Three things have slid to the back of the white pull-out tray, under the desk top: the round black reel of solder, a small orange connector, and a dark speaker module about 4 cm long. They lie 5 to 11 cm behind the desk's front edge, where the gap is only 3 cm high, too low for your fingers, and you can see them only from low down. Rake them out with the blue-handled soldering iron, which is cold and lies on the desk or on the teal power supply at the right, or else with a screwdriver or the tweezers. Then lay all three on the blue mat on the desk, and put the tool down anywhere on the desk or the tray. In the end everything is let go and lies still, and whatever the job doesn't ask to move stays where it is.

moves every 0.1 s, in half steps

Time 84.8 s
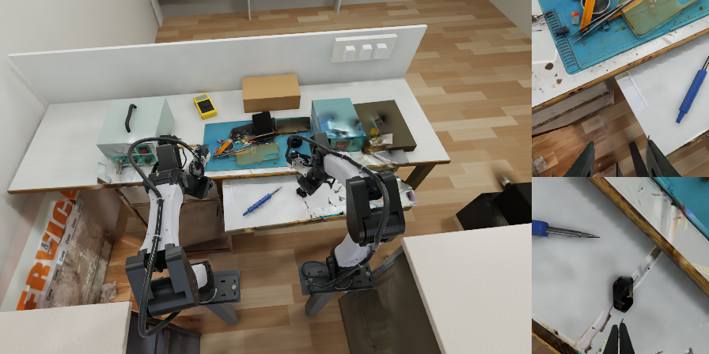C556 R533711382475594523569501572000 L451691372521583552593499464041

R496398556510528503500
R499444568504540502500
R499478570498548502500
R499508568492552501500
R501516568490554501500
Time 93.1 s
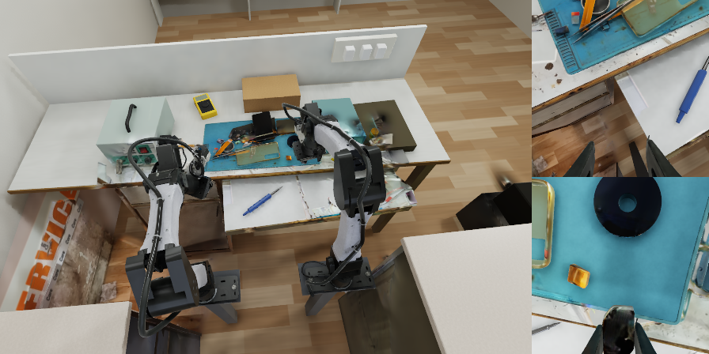C556 R533706409490595531597502525024 L451691372521583552593499464041

R499492546504536498490
R497500540504530498490
R495504542504528498490
R493504536506524498490
R492498529508516499490
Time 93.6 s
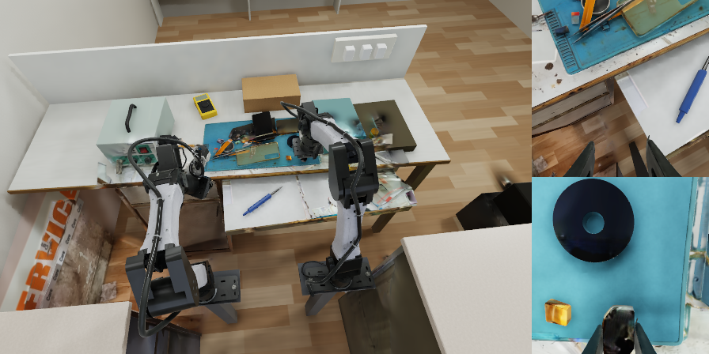C556 R534711413495595530600502509024 L451691372521583552593499464041

R490492525510510499490
R490494521508506497490
R491500517508504497490
R491504515506504496490
R491508509504504496490
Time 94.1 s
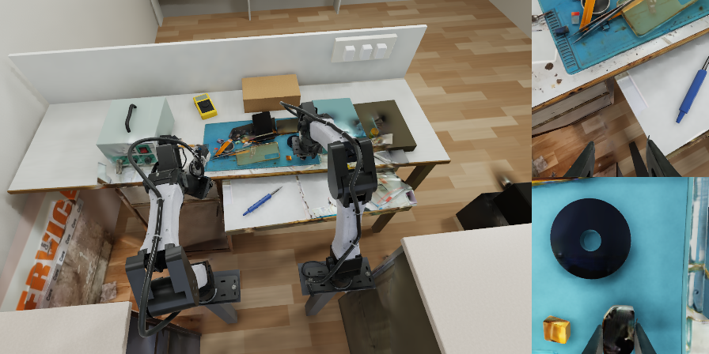C556 R534712416495594533600503507024 L451691372521583552593499464041

R492510503
R492506501
R492502501
R492498503
R494500504
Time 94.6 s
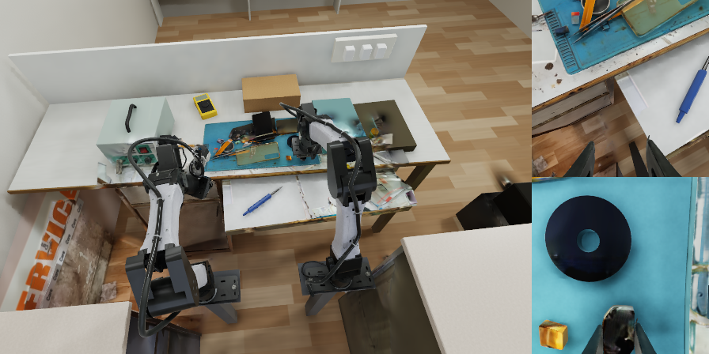C556 R534713416496594533600502507024 L451691372521583552593499464041

R494498504
R494498504
R498498502
hold
hold
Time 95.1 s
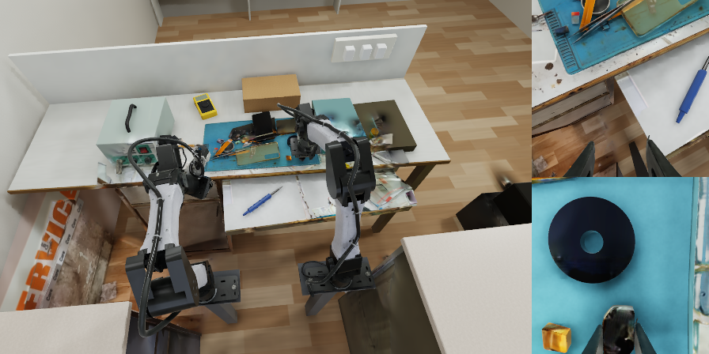C556 R533713416498594533600501505024 L451691372521583552593499464041

hold
hold
R498496502502498502519
R498496502500498502519
R500492500500500502516
R500490500
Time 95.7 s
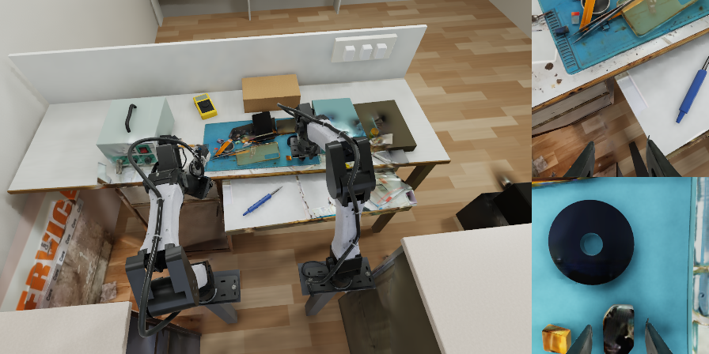C556 R533713417498594534600501505042 L451691372521583552593499464041

R498478500
R500468500
R501430492506500502500
R501396484510500503500
R505386464518500503500
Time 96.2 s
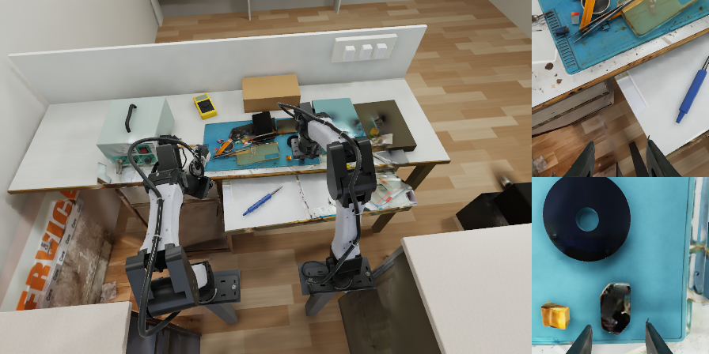C556 R534709412499596529600500505042 L451691372521583552593499464041

R503380458528500504500
R507398436528500504500
R508438448518500503500
R510456449514500501500
R510460451512500501500
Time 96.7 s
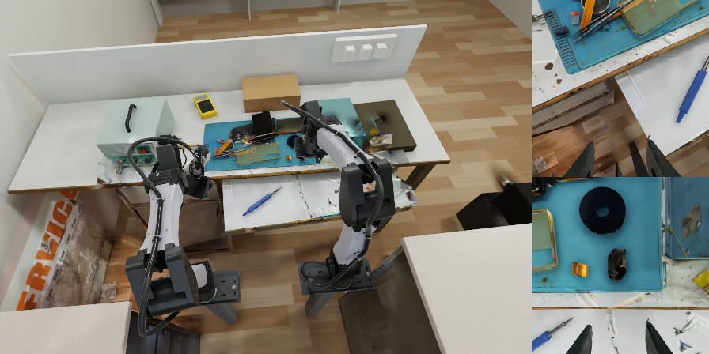C556 R535696402497592540600501506042 L451691372521583552593499464041

R510456447514500501500
R507450454516500501500
R507458460514502501500
R506470474510502501500
R506476478508502501500
